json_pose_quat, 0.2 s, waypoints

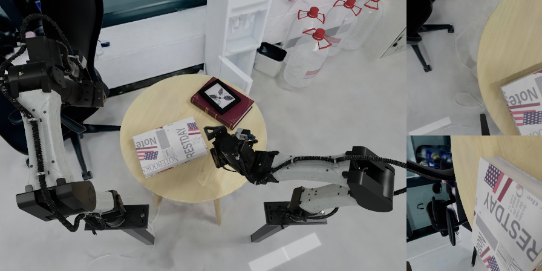R 222 -13 143, 72 51 -47, -40 -24 -88, 93. L 277 352 312, 49 -2 -87, -2 -100 1, 94. Camera -181 39 899, 49 -3 -87, -3 -100 2
{"right": {"position": [0.222, -0.013, 0.143], "rotation": [0.460, -0.754, 0.408, -0.230], "gripper": 0.093}, "left": {"position": [0.277, 0.352, 0.312], "rotation": [0.006, 0.968, -0.008, 0.252], "gripper": 0.094}}

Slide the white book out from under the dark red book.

{"right": {"position": [0.208, -0.025, 0.150], "rotation": [0.390, -0.796, 0.413, -0.208], "gripper": 0.094}}
